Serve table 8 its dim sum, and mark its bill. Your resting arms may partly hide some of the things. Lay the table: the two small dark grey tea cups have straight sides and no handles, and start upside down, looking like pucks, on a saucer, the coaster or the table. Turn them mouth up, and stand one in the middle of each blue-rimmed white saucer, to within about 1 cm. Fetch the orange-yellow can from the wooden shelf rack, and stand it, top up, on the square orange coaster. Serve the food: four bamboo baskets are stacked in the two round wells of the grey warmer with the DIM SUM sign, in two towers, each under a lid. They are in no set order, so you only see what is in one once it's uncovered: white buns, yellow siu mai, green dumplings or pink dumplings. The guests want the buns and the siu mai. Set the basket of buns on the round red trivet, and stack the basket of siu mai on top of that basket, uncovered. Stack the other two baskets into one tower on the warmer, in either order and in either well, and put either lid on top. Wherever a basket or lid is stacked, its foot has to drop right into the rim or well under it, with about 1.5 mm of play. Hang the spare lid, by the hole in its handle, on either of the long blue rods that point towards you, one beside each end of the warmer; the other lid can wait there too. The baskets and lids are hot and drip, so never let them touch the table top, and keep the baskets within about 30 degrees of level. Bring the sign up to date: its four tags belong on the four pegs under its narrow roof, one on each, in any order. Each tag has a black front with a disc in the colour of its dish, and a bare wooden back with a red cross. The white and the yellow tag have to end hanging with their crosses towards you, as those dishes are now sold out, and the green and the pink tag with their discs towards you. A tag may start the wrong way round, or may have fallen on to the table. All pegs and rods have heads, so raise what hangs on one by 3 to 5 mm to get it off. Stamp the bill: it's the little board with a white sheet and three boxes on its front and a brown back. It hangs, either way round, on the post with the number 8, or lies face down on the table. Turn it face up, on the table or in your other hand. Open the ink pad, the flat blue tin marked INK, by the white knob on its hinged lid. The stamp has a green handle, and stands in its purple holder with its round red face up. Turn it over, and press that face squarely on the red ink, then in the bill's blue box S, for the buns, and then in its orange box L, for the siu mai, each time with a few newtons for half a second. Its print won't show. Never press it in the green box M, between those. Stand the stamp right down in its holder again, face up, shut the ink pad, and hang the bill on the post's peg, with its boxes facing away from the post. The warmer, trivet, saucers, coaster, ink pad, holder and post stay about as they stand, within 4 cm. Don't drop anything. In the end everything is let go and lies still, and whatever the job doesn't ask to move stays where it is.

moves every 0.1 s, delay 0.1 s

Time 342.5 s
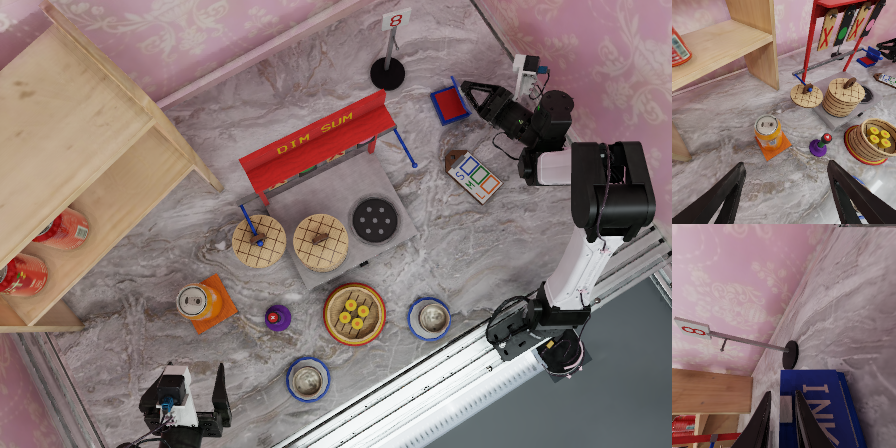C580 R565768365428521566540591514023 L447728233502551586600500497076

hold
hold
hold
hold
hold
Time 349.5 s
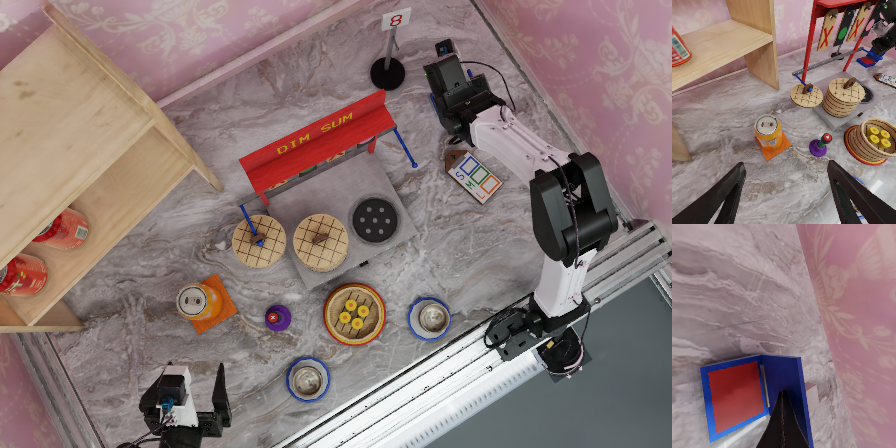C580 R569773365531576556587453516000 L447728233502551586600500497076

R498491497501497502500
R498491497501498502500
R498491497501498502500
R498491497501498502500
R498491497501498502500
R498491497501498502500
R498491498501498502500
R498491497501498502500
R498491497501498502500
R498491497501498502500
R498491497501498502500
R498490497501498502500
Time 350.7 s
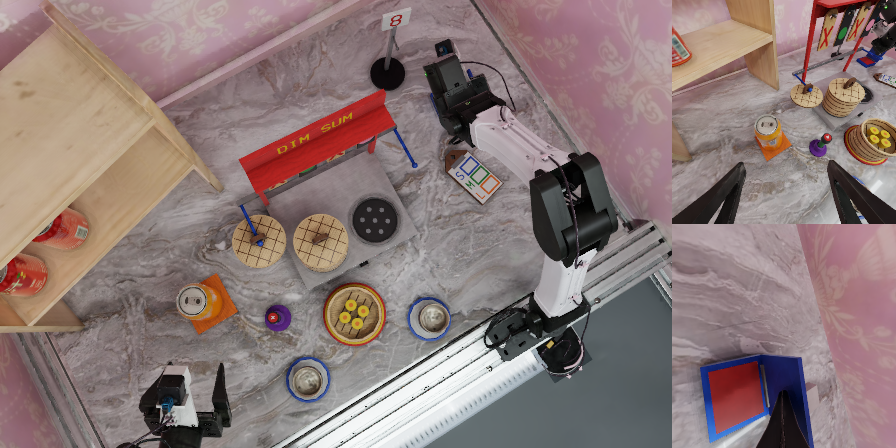C580 R569773365531576557586452516000 L447728233502551586600500497076

R498491498501498502500
R498494499
R498499499
R499500498
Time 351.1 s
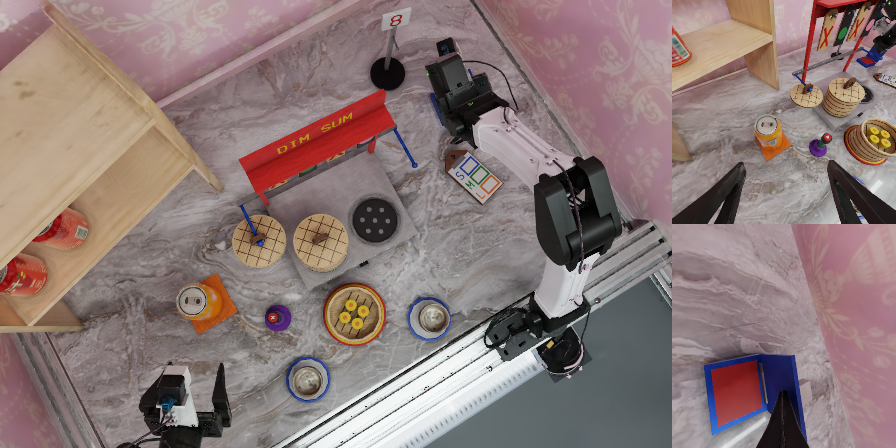C580 R568770364530576558587453516000 L447728233502551586600500497076

hold
hold
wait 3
R499498500
R499498501
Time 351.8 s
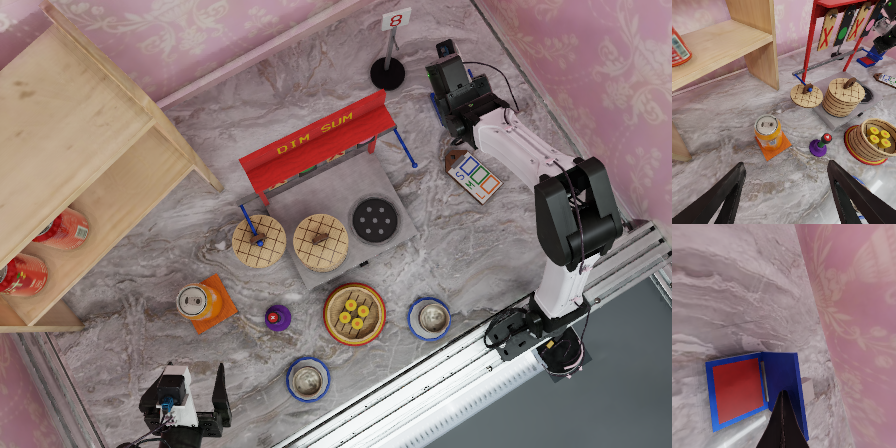C580 R568770364529576558587454517000 L447728233502551586600500497076

hold
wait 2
L512510505491500500495
R500501501 L525519511482500500495
R491492495 L538530517472500501485
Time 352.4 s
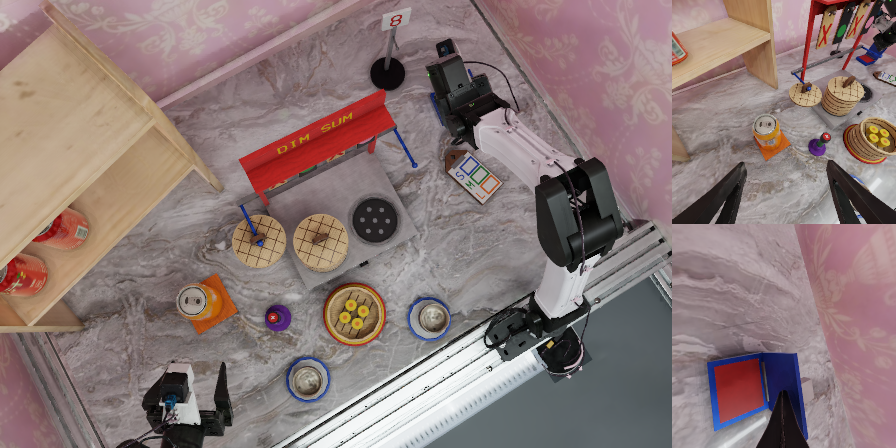C580 R568770364529576558587454517000 L453730235507555583600500491072

R481482489 L536536518465495503488
R478475471499495502500 L532546519460490504482
R478470456499490505500 L530551518459488507488
R487464442501482513514 L515545515470487507491
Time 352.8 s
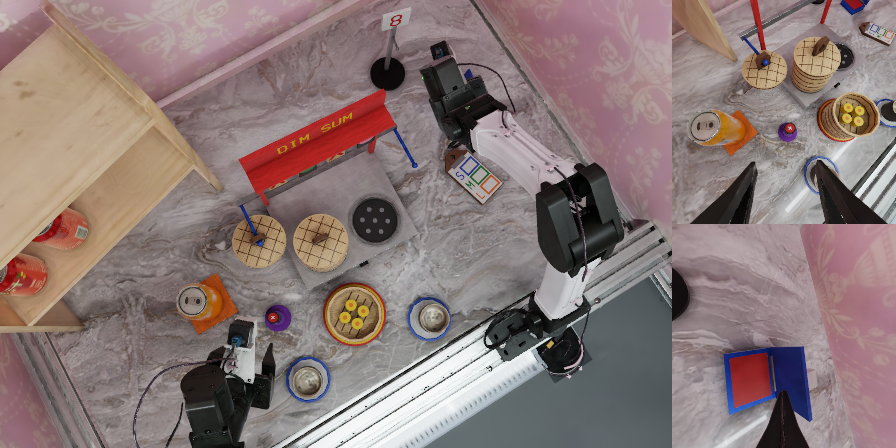C580 R563764358524576560587456521000 L472743243512583555599497483049

R495464435502475519508 L503538511482488506500
R494466431502469522519 L492521506494489505500
R489465432502465524511 L492513506499492503500
R484465432502462524524 L495513506499495503500
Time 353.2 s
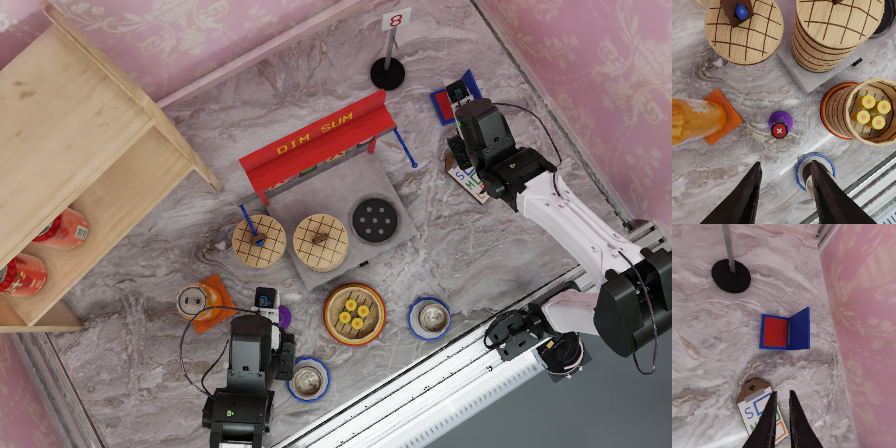C580 R564751335493575565587473541020 L474752246505590543600499491047

R482466430501460524516 L497515505499497502500
R482468426500459523540 L497512503498498502500
R482471421499457523532 L498509501
R481478429498461519526 L498506501
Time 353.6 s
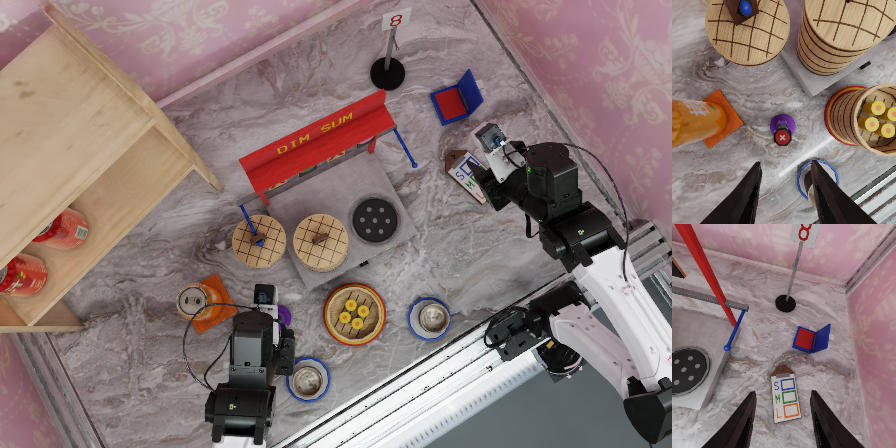C580 R563735315453561564573487567066 L473755247504590543600499492047

R481483438497465516509 L498505500
R482492455495473511507 L498506499
R486499468493480508500 L498505499
R489499476495485506500 L498506499
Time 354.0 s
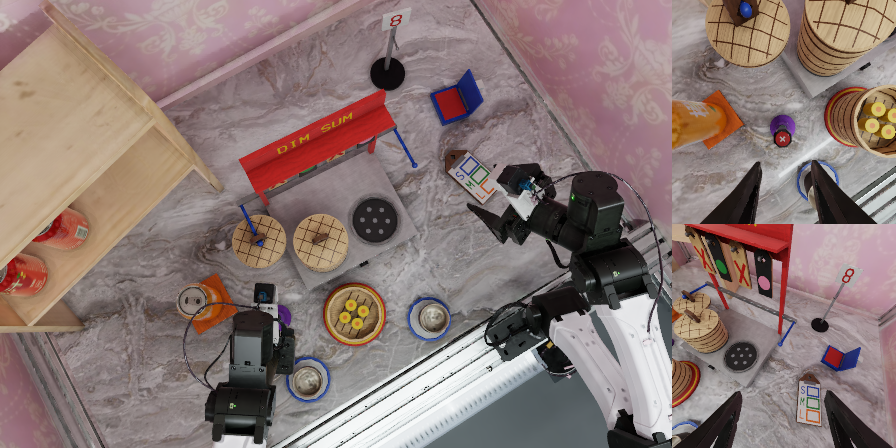C580 R560729302431552550556494583077 L473755247504590543600499493047

R492497480496488505500 L498505499
R494497485497491504500 L498506499
R495499490496494502500 L498506499
R495499493497496502500 L498506499
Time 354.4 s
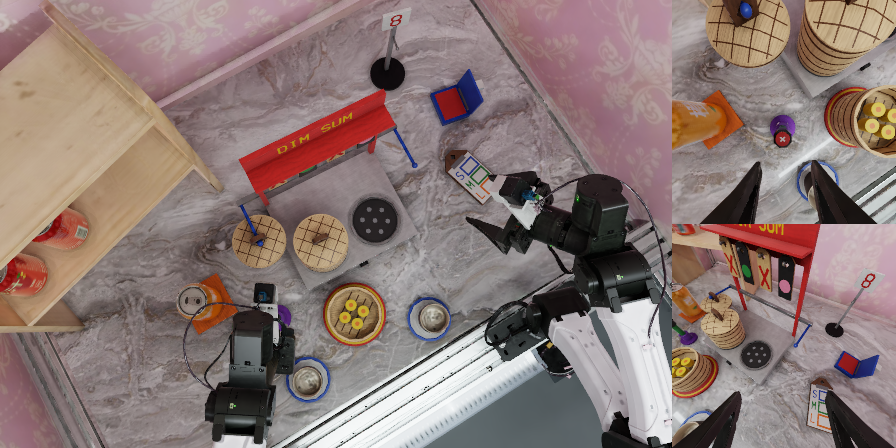C580 R559728298426550545550496587077 L473755247504590543600499493047

R496499495497497501500 L498506499
R496499496497497501500 L498506499
R496500496497497501500 L498505498
R496499496497497501500 L498503498
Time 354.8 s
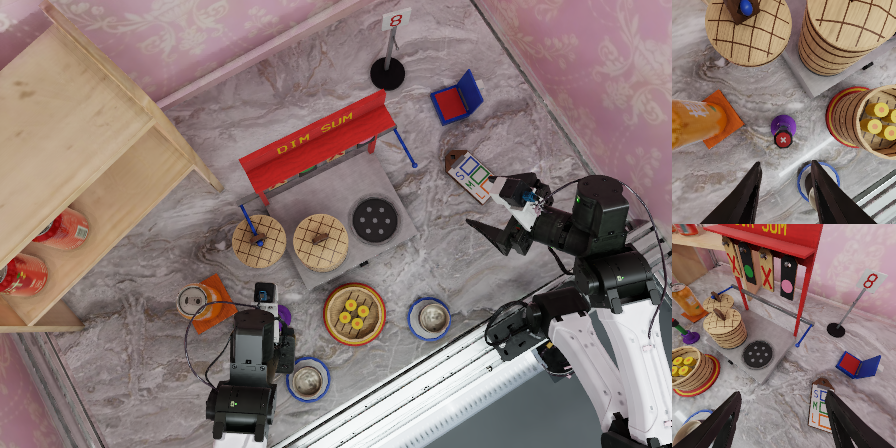C580 R559728298426550545550496587077 L473756247503591542600500493047

R496499496497497501500 L499502499
R496499496497497501500
R496499497497497501500
R496499497497497501500
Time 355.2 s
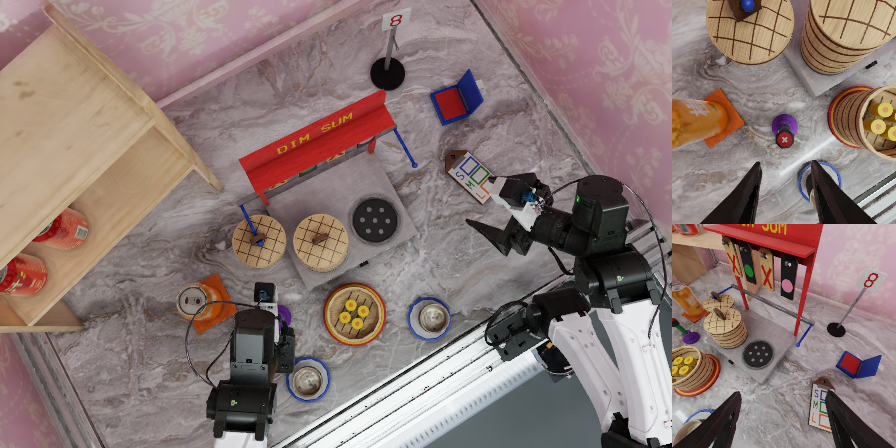C580 R559728297425550544549497587077 L473756247503591542600500494047

R496499498498497501500
R497498498498497501500
R497498498
R497498499
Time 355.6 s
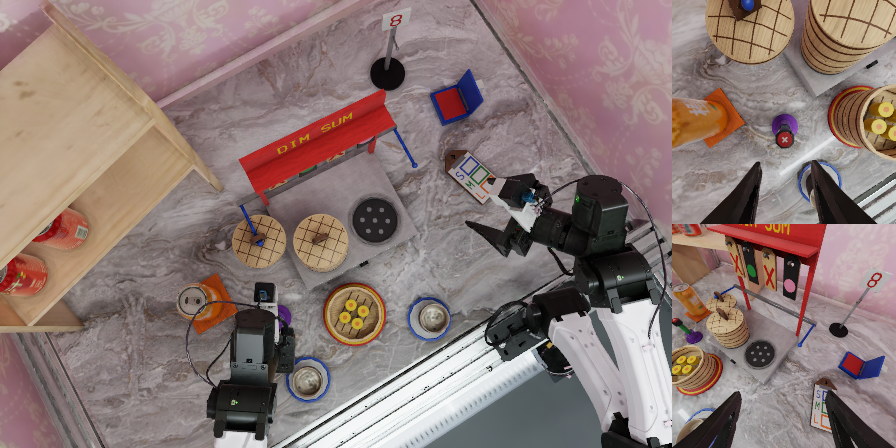C580 R559728297425550543548497588077 L473756247502591542600500494047

R497498499
R498498500
R498498500
R498498500
R498498500
R498498500
R498498500
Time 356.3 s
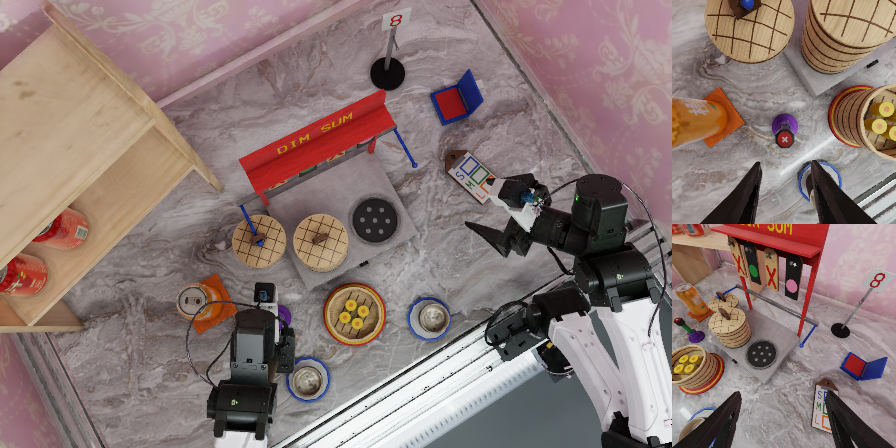C580 R559728297424550542547498588077 L473756247502591542600500494047

hold
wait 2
R491501495489500507500 L500511504
R484504491478501514500 L500523508
R479501485469502521495 L500527511
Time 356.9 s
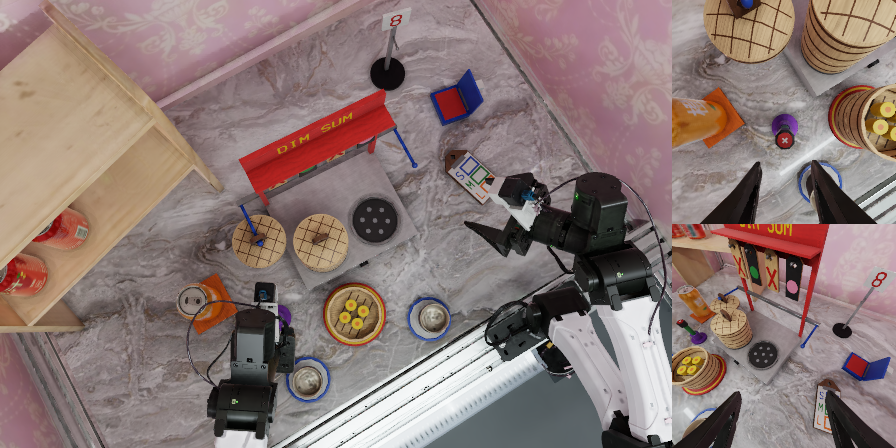C580 R557728296422549539548506588077 L473759247502591540600500494047

R475498481463503525495 L500523514
R474496480460504527493 L500512516503500500500
R473494480458504529495 L500507515504500500500
R474492481458505529493 L500505511504500500500
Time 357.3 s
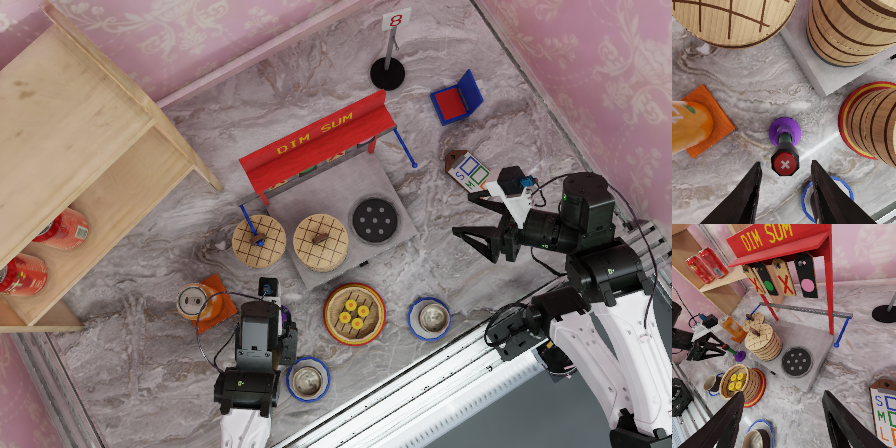C580 R550728290412541525543547577070 L473767250502592539600500494047

R475490483459505528495 L500505509
R476487487461506527494 L500503506
R478486491463507527500 L500501505
R478484491463507527494 L500498504502500500463
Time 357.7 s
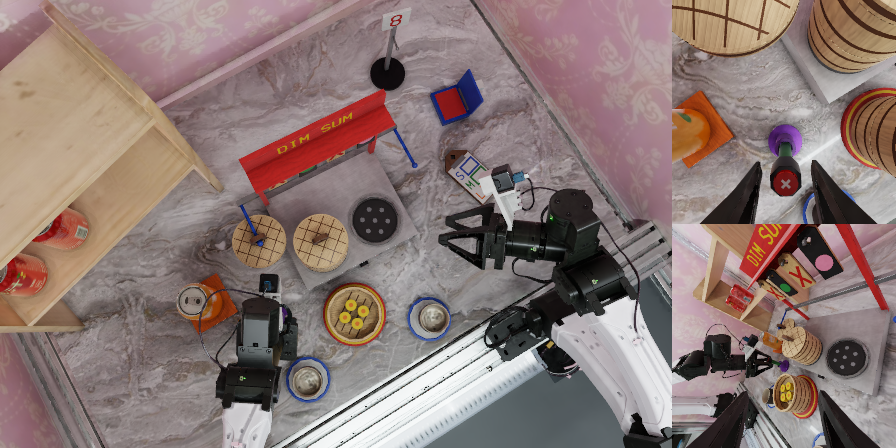C580 R543728284404525514529583549063 L473768251502591541600500494047

R478481492463508528500 L500496503501500500463
R472479497469508524495 L500497502501500500480
R467477503475508521500 L500497502501500500489
R473479510485509516500 L500484503502500500489
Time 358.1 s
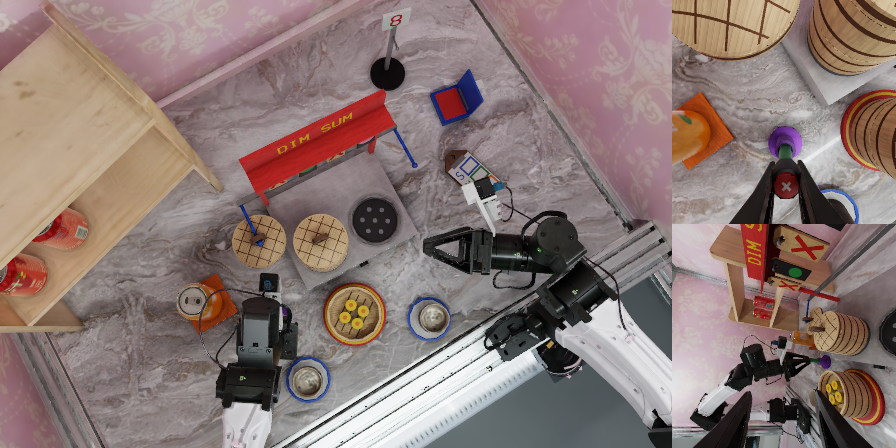C580 R534726278401510508511598517057 L473768252502591541600500494021

R482484515492510512500 L500470503502500500489
R490486514498509509500 L500458503
R491488511501507507500 L500450502
R494492507502505505500 L506449505502498490490
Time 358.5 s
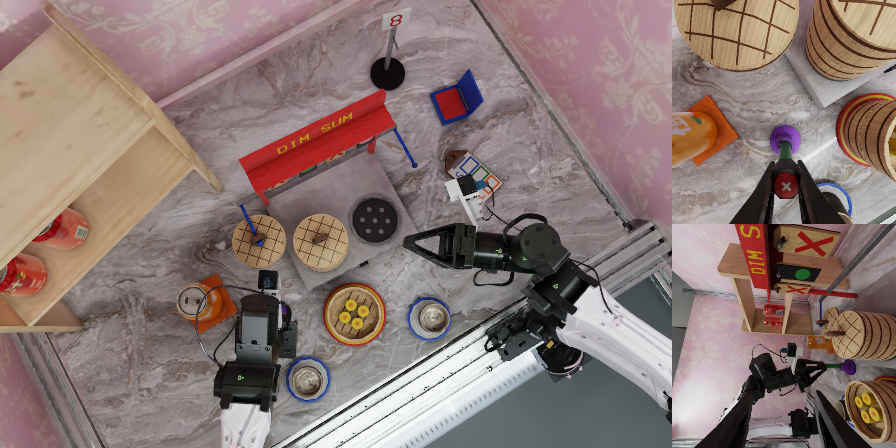C580 R528724280401505512506600508057 L473760253502591542600500494021

R497492506502504505500 L512452507500496480490
R500491505503504505500 L521458515501494468490
R500491504503504504500 L527464521502492459490
R500493504502504504500 L534471522502493453490
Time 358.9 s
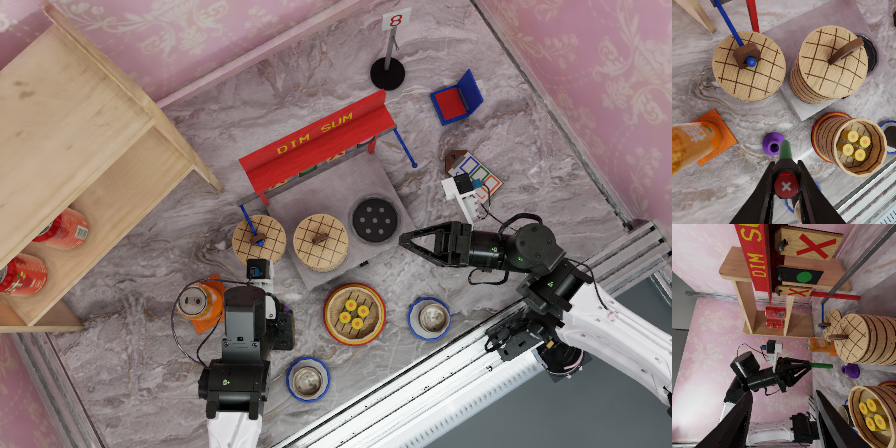C580 R527724281401504513505600508057 L478747259523586545597474501021

R501494503502503503500 L538469524502493449490
R501494503502503503500 L539467526504492447490
R501494503502503503500 L539466527504492447490
R501495503502503503500 L540464527505493447490
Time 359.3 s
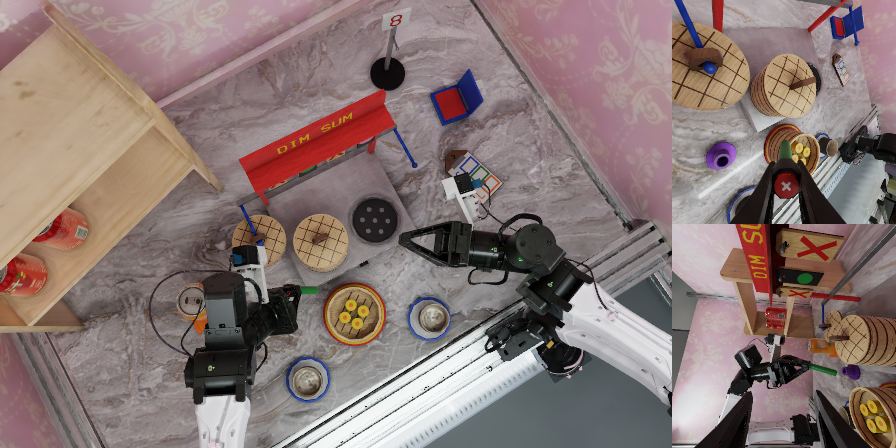C580 R527724281401504513505600508057 L486743264551571549577437510021

R500495503502503503500 L540463527505494448490
R500495503502503503500 L535460527506494452490
R501495503502503503500 L530456527508494456490
R501494502502502503500 L526453527510494460490
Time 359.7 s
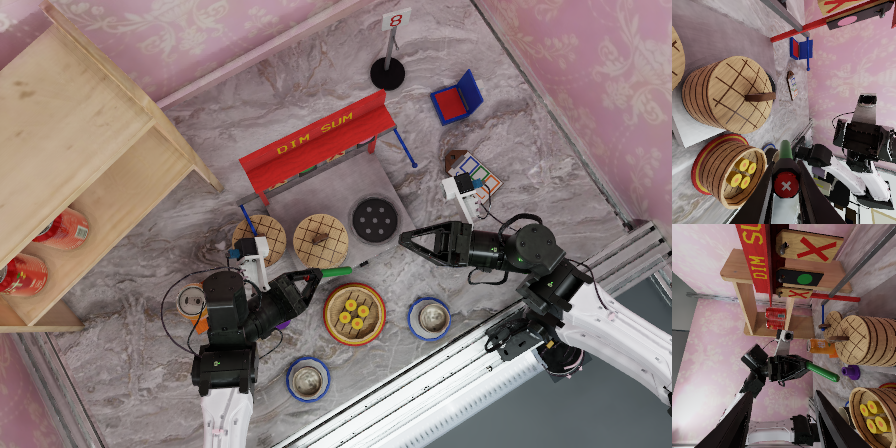C580 R527724281401504514505600508057 L497738272572540557536409519021

R501494502502502503500 L522452526511494463490
R501495502502502503500 L516454522511495469490
R501495502502502503500 L512456517511497475490
R501495502502502503500 L508461512510498481490
